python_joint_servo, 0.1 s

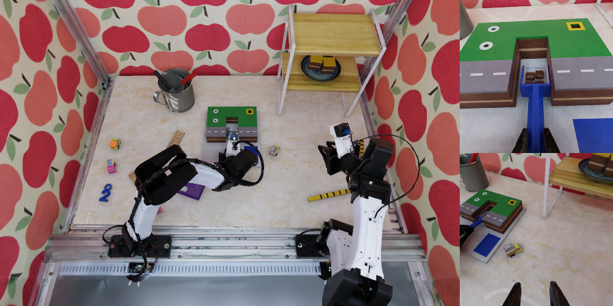R joints -20 41 36 -30 -39 -25, 260 -288 215, 80 37 -47, 41 -91 0, 27. L joints -56 119 57 19 -47 -33, 357 -1 43, 88 -1 -47, -2 -100 -3, 16. Camera -177 -2 968, 48 1 -87, 0 -100 -1
right.servo_j([-0.357, 0.724, 0.621, -0.531, -0.680, -0.429])
right.gripper.move(0.027)
left.servo_j([-0.971, 2.071, 0.987, 0.329, -0.823, -0.569])
left.gripper.move(0.016)

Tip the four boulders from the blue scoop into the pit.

right.gripper.move(0.028)
left.servo_j([-0.942, 1.995, 1.045, 0.121, -0.750, -0.631])
left.gripper.move(0.000)
